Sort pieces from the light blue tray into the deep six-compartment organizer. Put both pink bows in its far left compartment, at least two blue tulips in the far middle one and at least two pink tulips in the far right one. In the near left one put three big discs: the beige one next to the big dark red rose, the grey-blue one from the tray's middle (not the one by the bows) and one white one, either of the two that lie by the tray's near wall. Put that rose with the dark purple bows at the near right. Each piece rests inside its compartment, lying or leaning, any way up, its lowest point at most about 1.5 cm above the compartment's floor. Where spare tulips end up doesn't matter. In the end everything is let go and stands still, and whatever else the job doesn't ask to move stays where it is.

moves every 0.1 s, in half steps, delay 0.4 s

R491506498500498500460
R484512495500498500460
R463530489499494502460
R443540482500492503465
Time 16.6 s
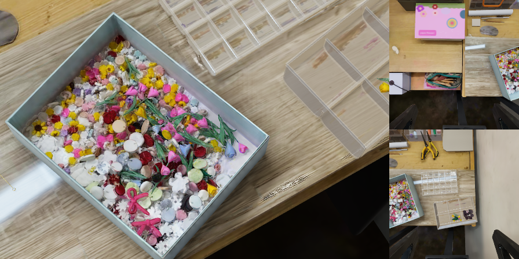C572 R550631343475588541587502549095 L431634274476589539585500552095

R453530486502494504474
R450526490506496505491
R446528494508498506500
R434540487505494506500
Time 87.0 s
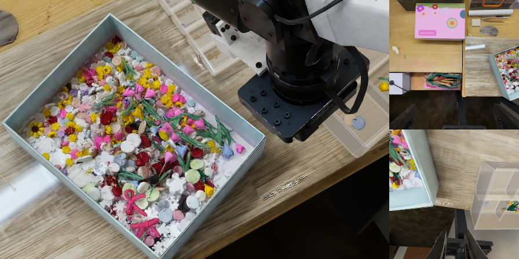C572 R527688315514598487573499569024 L431634274476589539585500552095

R435494463
R441502462494502498500
R444506462492502497500
R434510462492500497500
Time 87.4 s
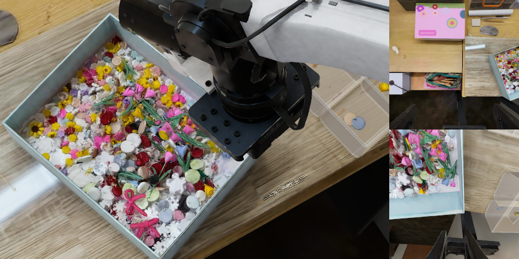C572 R516688311515598487571499571024 L431634274476589539585500552095

R442510464494500498500
R465518473
R482524484
R486528489
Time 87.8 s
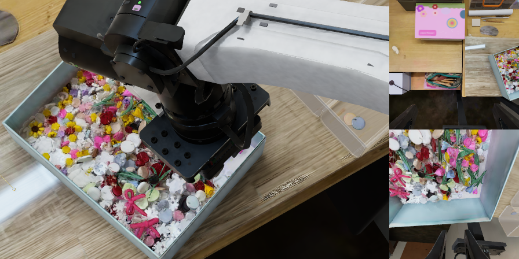C572 R507689306518597485569498572024 L431634274476589539585500552095

R486534489
R487532487
R486530489
R486520489
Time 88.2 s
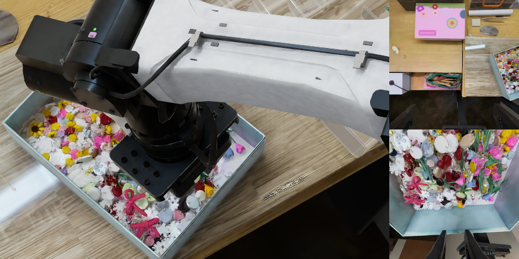C572 R502692303519597484568498573024 L431634274476589539585500552095

R487520487
R490520487
R490524487
R491522488
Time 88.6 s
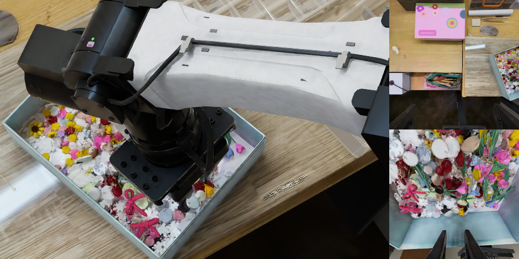C572 R501696303519597484569498573024 L431634274476589539585500552095

R491516488
R491512488
R491508488
R491508488
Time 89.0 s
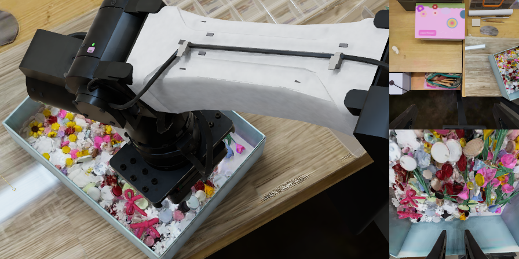C572 R501698303519597484569498573024 L431634274476589539585500552095

R493506487
R493506487
R493506487
R493506487
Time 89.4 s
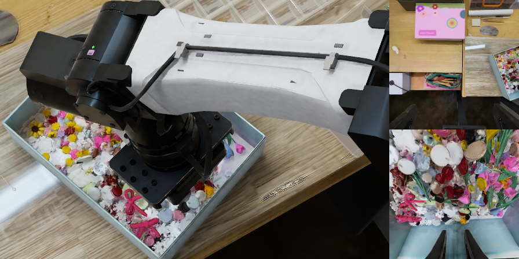C572 R501699304519597484569498573024 L431634274476589539585500552095

R493506487
R493506487
R493506490
R495504494
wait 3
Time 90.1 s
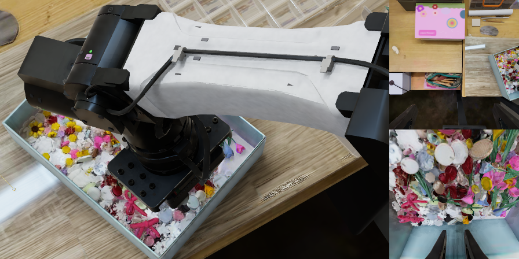C572 R500700302519597484569499572024 L431634274476589539585500552095

R501506498
R504512495498500496500
R504512495
R505514496
R505512496499500494500
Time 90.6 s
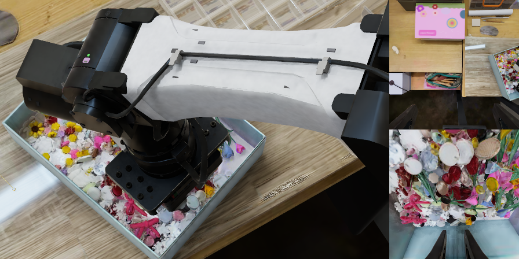C572 R500700302518597483569499572024 L431634274476589539585500552095

R506512499
R507514498498500493500
R506512499499500494500
R506512499
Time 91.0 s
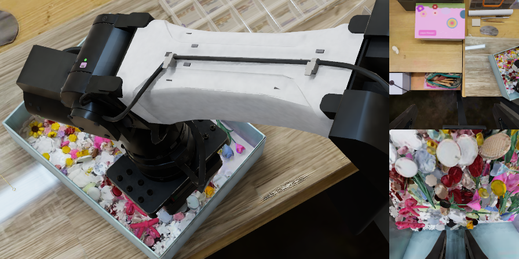C572 R500702301520596482569499572024 L431634274476589539585500552095

R504506501
hold
hold
hold
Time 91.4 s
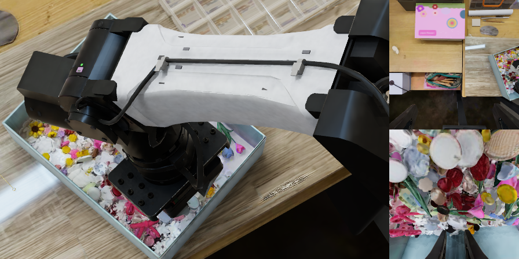C572 R501704301523596481570498572024 L431634274476589539585500552095

R502502501500498497500
R502504501
hold
hold
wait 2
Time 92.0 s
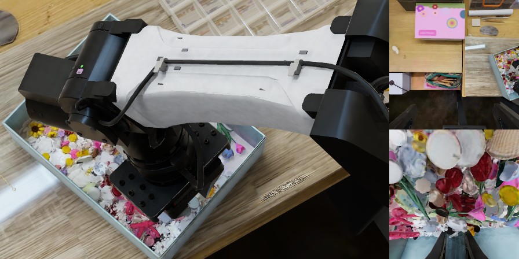C572 R501705301523595481570498572024 L431634274476589539585500552095

R502500501500498497495
R500500500500500500495
R502500501501500498495
R503500502501500498495
R505500504501498498495
R505500506502498497495
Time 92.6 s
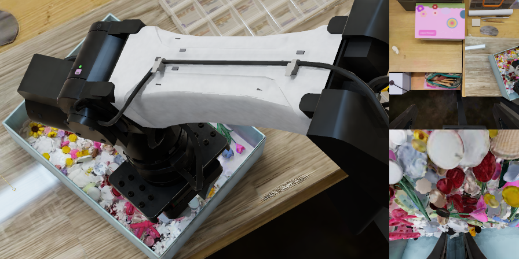C572 R501705300523595480570498572021 L431634274476589539585500552095

R505500506502500497495
R505502506502500497495
R506502505501500498495
R506502505501500498495
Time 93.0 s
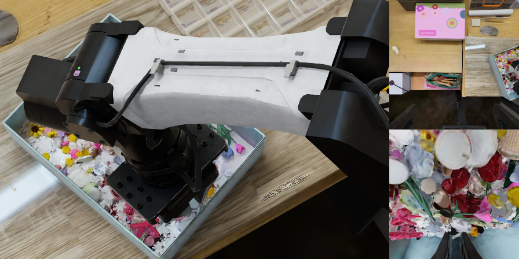C572 R501705300523595480570499572015 L431634274476589539585500552095

R506502505501500498495
R506504505501500498495
R506504505501500498508
R506504505
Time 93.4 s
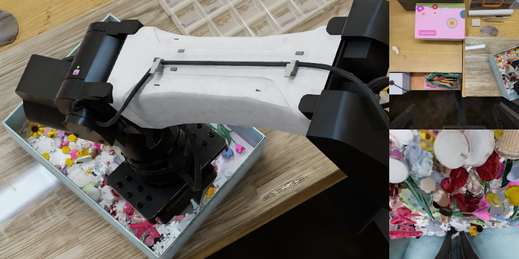C572 R501705300523595480570498572011 L431634274476589539585500552095

R506504505
R506504505
R506502505
R505504504
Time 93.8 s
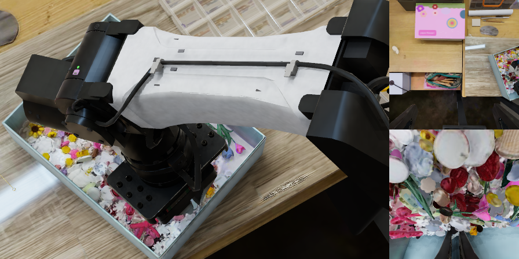C572 R501705300523595480570498572011 L431634274476589539585500552095

R505502504
R505504504
R501492506503498502500
R496480505505498506500
R494470508506498509500
R491460508507500513500
R491458508506500515500
R491458508506500515500
R491464508506500512500
R494472505506500509500
R495474506504500508500
R495474506506500509500
R495474506504500508500
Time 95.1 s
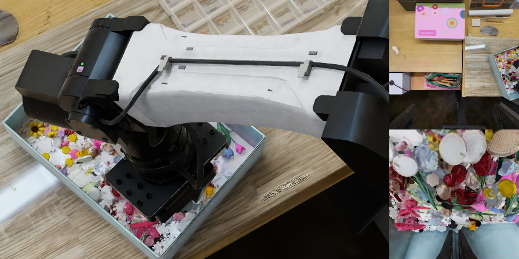C572 R500703300521596481570499572009 L431634274476589539585500552095

R494474505504500508500
R495474506506500509500
R495474506504500508500
R495474506504500508500
R495474506504500508500
R494474505504500508500
R494474505504500508500
R494476505504500508500
R496478505504500508500
R496478505504500508500
R496480505504500508500
R496482505504500505500
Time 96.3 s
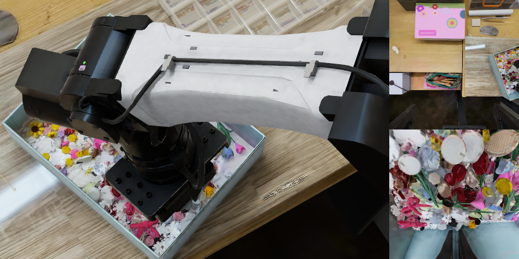C572 R500702301520596481570500572009 L431634274476589539585500552095

R496484505504500505500
R496484505
R496484505
R496484505
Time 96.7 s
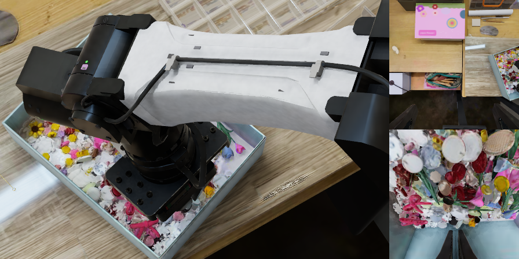C572 R500701301519596482570500572009 L431634274476589539585500552095

R496484505
R496484505
R496484505
R496488502
R497494500
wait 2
R502502501505496494514
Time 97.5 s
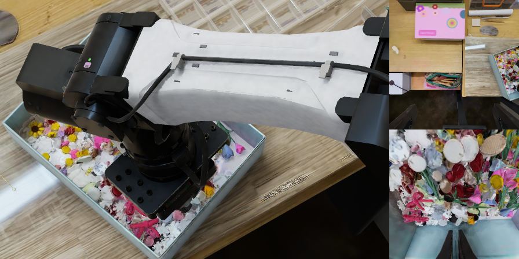C572 R500700301517597483569500572009 L431634274476589539585500552095

R503508502508494489513
R505512504511492483507
R506518502513492480500
R507520500510494480500
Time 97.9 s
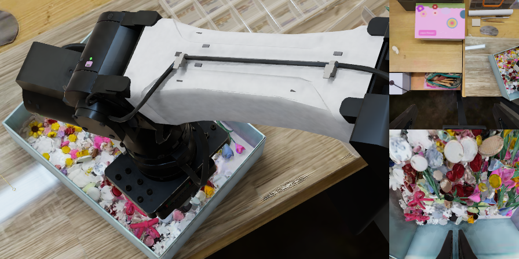C572 R500699301517597483569500572012 L431634274476589539585500552095

R511518498505498484500
R508512499503500487500
R506510499500500490500
R504512498499500492500
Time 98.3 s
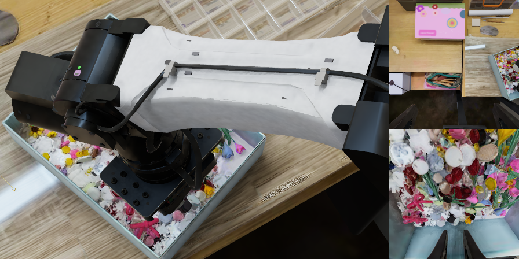C572 R499699302521597490566494574021 L431634274476589539585500552095

R505514496499500492500
R505514496499500492500
R505514496499500492500
R505514496499500492500
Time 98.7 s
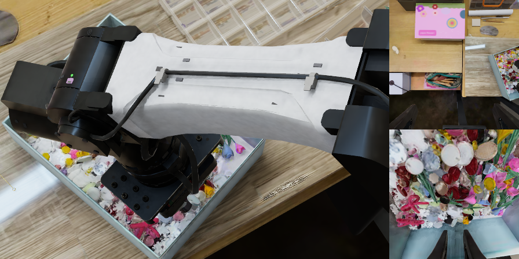C572 R500700302524597492566490575021 L431634274476589539585500552095

R505514496499500492500
R504512498499500492500
R502506497
hold
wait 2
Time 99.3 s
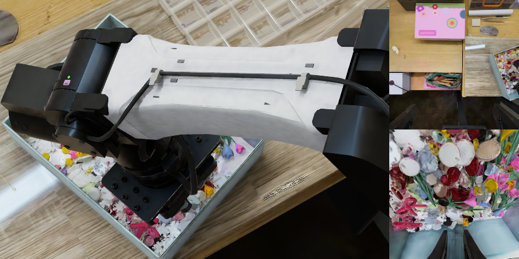C572 R500701302526596492565489575021 L431634274476589539585500552095

hold
R500504500
R503510500498500496500
R506514499
R506518499498500493500
R506514499
R506512499498500496500
R504508501
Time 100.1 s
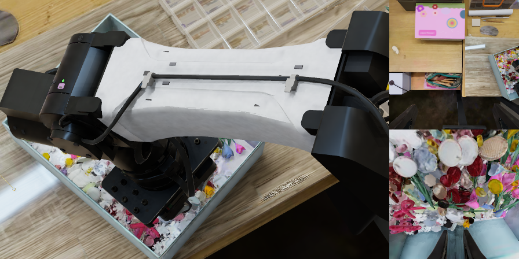C572 R501702302528596491565488575021 L431634274476589539585500552095

R503506500
R503504500
R503504500
R503504500
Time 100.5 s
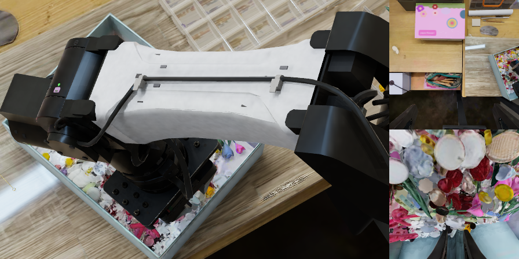C572 R501704302530595491565487575021 L431634274476589539585500552095

R503504500
R503504500
R503504500
R503504500
R503504500
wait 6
R502502501498500499484
R502502501500500500484
R503502502501500498493
hold
hold
hold
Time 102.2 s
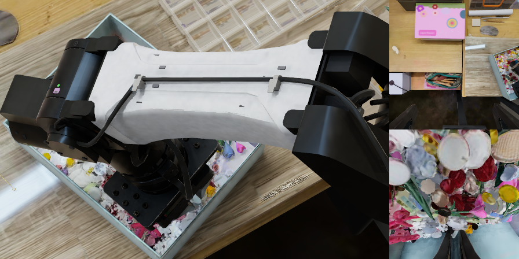C572 R501704301531595490565487575008 L431634274476589539585500552095

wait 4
R499490502503500502500
R495480504502500507500
R492470504504500511500
R490462507505500514500
R489460504505500514500
R485458503503500515500
R486464502505500514500
R486468502503500512500
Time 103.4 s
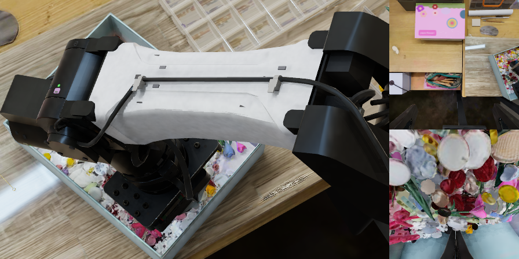C572 R502704301531595490565487575003 L431634274476589539585500552095

R489470502502500511500
R489472502502502511500
R489472502502500511500
R487472500502500511500
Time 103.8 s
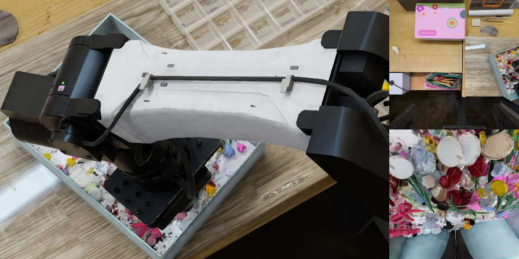C572 R501703302529595492565487575003 L431634274476589539585500552095

R487472500502500511500
R487470500502500511500
R487470500502500511500
R486472502502500511500
R486470502502500511500
R487470500502500511500
R487472500502500511500
R486470502502500511500
R488472503502502511500
R486472502502500511500
R487470500502500511500
R487470500502500511500
R486470502502500511500
R486472502502500511500
R487472500502500511500
R487470500502500511500
R487470500502500511500
R486470502502500511500
R486470502502500511500
R486458502502500511500
R487448500502500511500
R487412500502500511500
R485378503503500512500
R517366518501504516500
R559370528497508513500
R593406533494512508500
R600442534492510507500
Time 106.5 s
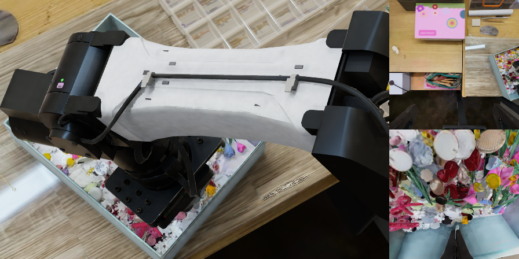C572 R502701302530595491565486575003 L431634274476589539585500552095

R593470526491506506500
R562480517492502507500
R554478521495502514500
R556478525496502515500
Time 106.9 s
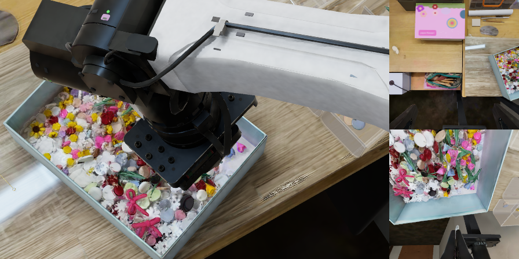C572 R509684308524597491570490571003 L431634274476589539585500552095

R568478529495504516500
R548478526498502516500
R545480527499500517500
R549484528499500517500
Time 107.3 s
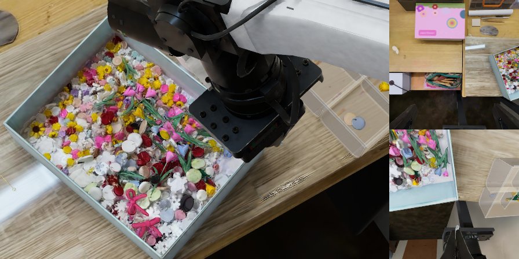C572 R522684312526596485573491568003 L431634274476589539585500552095

R563484533499502517500
R550482530501502516500
R533508525503498515500
R525536519502494514500
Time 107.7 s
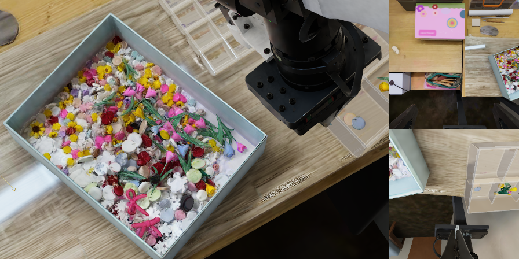C572 R534683316523596481577494564003 L431634274476589539585500552095

R524552518503496512500
R510534523506498515500
R493532525509496514500
R483532522510494513500
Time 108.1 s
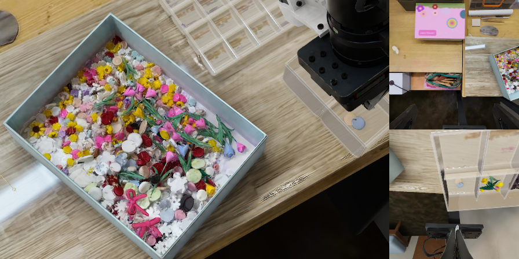C572 R544685320520595477580498560003 L431634274476589539585500552095

R485536516507496510500
R486532515507496510500
R485526516507498510500
R485514516507498510500
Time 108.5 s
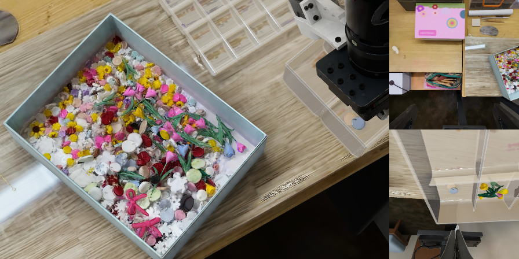C572 R548692320518595476580500560003 L431634274476589539585500552095

R486510515506498509500
R487510513506498509500
R489512512504500508500
R488508509504500508500
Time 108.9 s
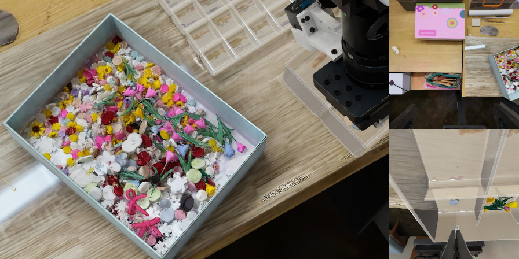C572 R548698320518596477579500561003 L431634274476589539585500552095

R489508512504500508500
R488508509504500508500
R488504509504500508520
R488500509504500508520
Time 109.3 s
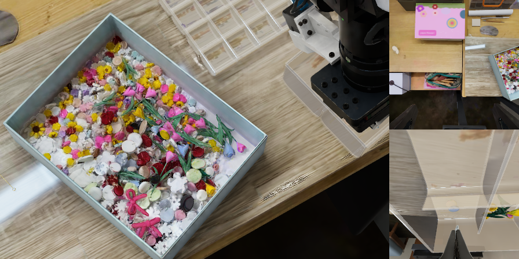C572 R548701321517596478579500561003 L431634274476589539585500552095

R487496510504500508511
R488496509502500507500
R488496509502500507500
R488494509502500507500
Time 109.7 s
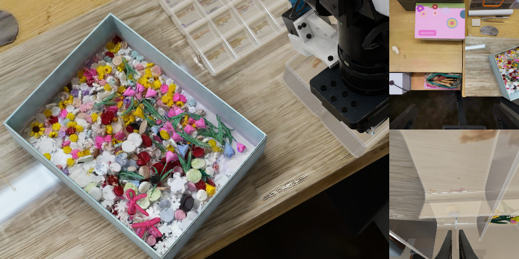C572 R548703321517596478579500561016 L431634274476589539585500552095

R488494509504500508500
R488492509504500508500
R488492509504500508500
R488492509504500508500
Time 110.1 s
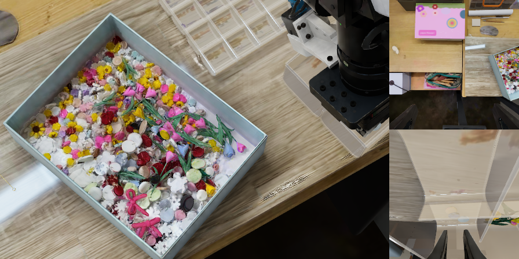C572 R547703321517596478579500561022 L431634274476589539585500552095

R488492509504500508500
R488492509504500508500
R488492509502500507500
R488492509502500507500
R490492507502500507500
R490492507502500507500
R490492507502500507500
R488492509502500507500
R488492509502500507500
R491492508504500505500
R491492508504500505500
R491492508504500505500
R490492510502500507500
R491492508502500507500
R490492507502500507500
R488492509504500505500
R490492507504498505500
R490492507504498505500
R488492509504500505500
R488492509504500505500
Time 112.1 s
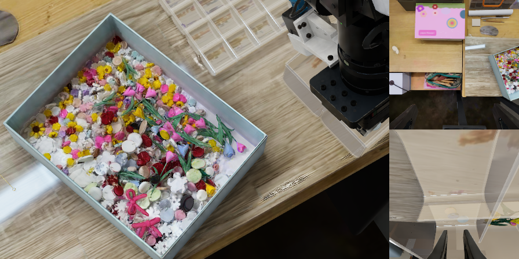C572 R548703321517596478579500561022 L431634274476589539585500552095

R490492507502500507500
R490482507502500507500
R490470507504500505500
R488436509504500505500
R488404509504498505500
R454394505510496513500
R422400496515492517500
R406434488515490517500
R400460486514492518500
R403478492515496519500
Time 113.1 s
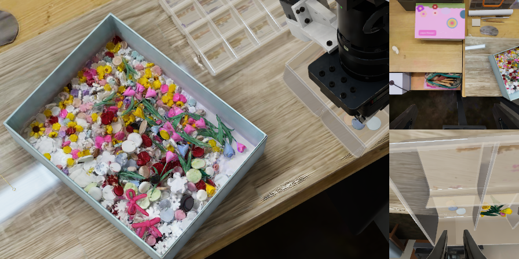C572 R546696324515597480579500561022 L431634274476589539585500552095

R424486500512500517500
R414488507514500521500
R405490513516498522500
R389490511519494525500
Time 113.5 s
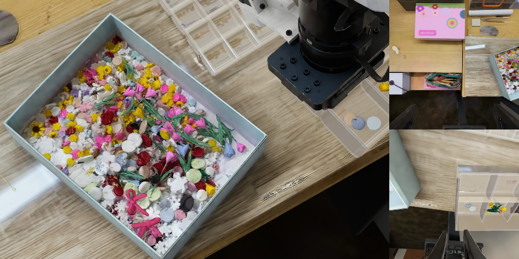C572 R533687323511599489573499568022 L431634274476589539585500552095

R406490511516496522500
R406490514517498523500
R401488515519498525500
R386486514522494527500
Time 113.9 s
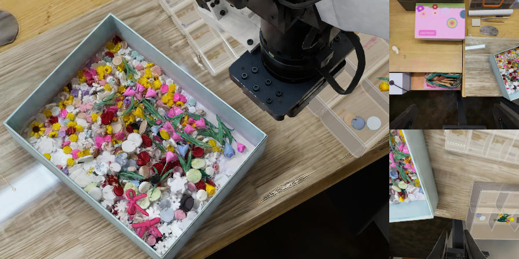C572 R525687322507600495572499570022 L431634274476589539585500552095

R405486513519496522500
R404484517520496523500
R400484519520498523500
R387484517523494525500
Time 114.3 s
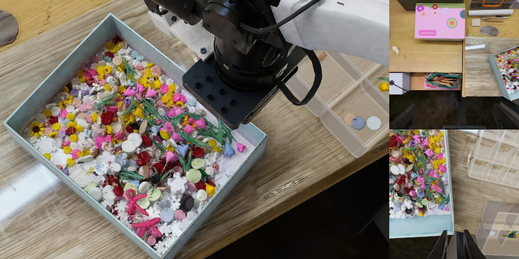C572 R511687322499600502568500574022 L431634274476589539585500552095

R403484514520496523500
R405490516522496524500
R400494519523496525500
R391498518525494527500
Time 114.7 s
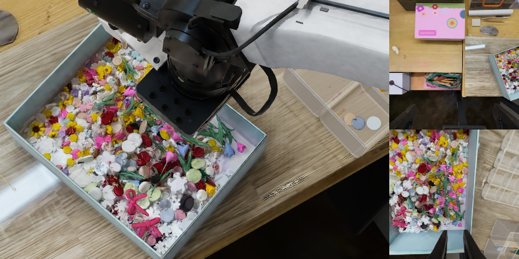C572 R499687322492599508564499577022 L431634274476589539585500552095

R405494516521494526500
R428502515516498522500
R447506517511502518500
R456516514509502514500
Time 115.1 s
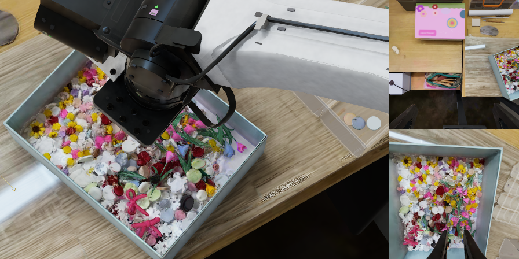C572 R489689322486598515561496579022 L431634274476589539585500552095

R467524507506502512500
R472524504506502509500
R473518502506502509500
R472508504504502511500
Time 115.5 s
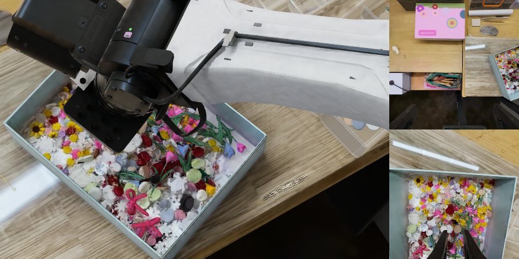C572 R481692324480596520559496580022 L431634274476589539585500552095

R475506503504502511500
R478508503504502508500
R479512501504502508500
R480514503504500508500
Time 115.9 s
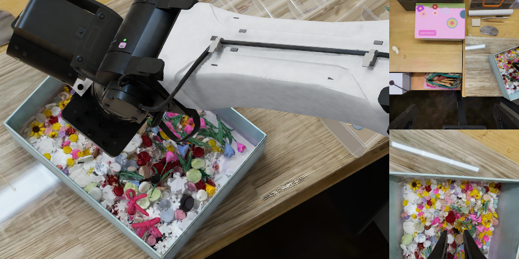C572 R480697324479596521559495580022 L431634274476589539585500552095

R482508501504500508500
R479502501504500508500
R478496503504500508500
R479496501504500508500
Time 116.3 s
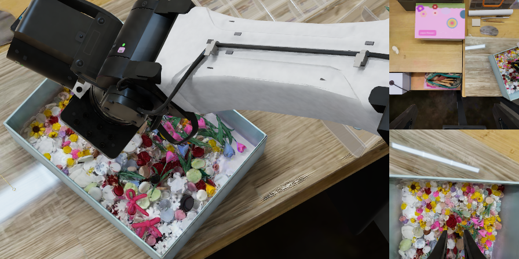C572 R480698324479595521560495580022 L431634274476589539585500552095

R479496501504500508500
R479496501504500508500
R482496501502500507500
R482496501502500507500
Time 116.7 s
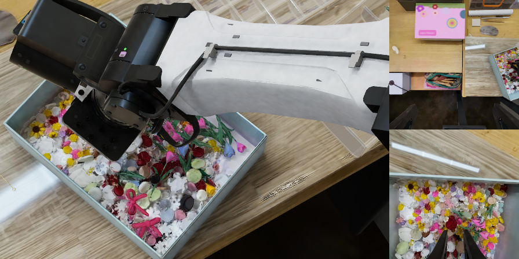C572 R480700324479595521560495580022 L431634274476589539585500552095

R482496501502500507500
R482496501502500507500
R482496501502500507500
R482496501502500507500
R483496499502500507500
R486496499
R490496500
R494496501
R494498501
